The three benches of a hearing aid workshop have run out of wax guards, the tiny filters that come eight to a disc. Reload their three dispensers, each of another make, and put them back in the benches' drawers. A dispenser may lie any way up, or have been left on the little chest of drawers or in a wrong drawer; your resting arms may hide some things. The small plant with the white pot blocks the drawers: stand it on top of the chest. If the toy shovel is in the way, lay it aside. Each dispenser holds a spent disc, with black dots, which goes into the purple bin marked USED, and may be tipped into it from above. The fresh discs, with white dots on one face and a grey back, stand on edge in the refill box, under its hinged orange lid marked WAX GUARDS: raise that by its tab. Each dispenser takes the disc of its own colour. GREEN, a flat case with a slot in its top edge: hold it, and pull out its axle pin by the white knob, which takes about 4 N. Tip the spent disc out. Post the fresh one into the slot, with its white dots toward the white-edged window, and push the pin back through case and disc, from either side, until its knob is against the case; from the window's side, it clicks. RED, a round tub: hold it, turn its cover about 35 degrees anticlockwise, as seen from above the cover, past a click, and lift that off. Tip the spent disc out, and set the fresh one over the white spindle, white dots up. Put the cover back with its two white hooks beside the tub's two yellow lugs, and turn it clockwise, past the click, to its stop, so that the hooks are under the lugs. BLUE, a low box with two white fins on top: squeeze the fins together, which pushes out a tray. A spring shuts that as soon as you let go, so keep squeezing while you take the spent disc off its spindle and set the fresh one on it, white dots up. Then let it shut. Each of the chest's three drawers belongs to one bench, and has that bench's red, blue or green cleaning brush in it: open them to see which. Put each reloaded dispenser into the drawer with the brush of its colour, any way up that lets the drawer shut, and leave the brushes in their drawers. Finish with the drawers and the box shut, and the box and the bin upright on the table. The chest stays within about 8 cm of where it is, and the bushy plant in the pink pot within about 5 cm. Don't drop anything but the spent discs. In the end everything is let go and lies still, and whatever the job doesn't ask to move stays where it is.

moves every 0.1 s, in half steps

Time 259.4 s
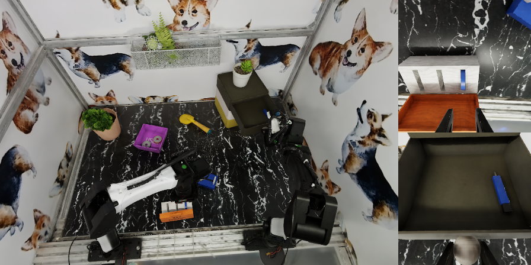C556 R567695386476557579596499530029 L480715313500600491599502515026

hold
hold
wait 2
L508514502502500494500
L516528505502498490500
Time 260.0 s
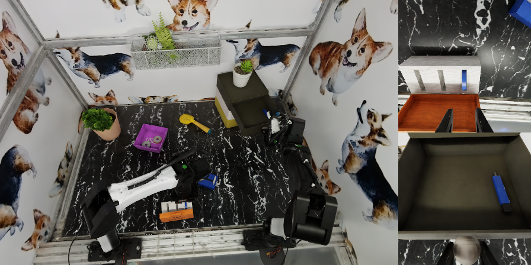C556 R567695386476557579596499530029 L480715313498600491599503515026

L512544503502498492500
L506554496500500494500
L504554496
L504552496
